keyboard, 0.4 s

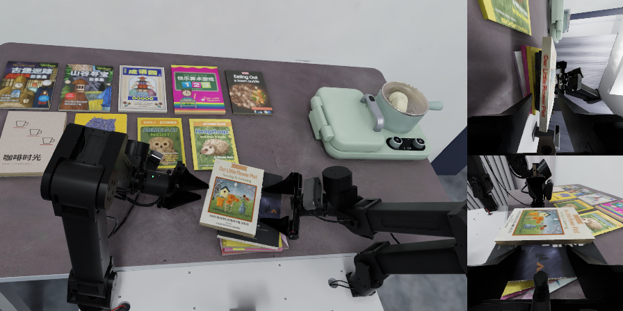R 221 766 477, -90 41 16, 18 1 98, 87. L 56 761 493, 97 24 7, 24 -97 2, 48. Camera 839, 14 77 62, 98 -18 0

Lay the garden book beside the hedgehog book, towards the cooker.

L> a1 r1 x1
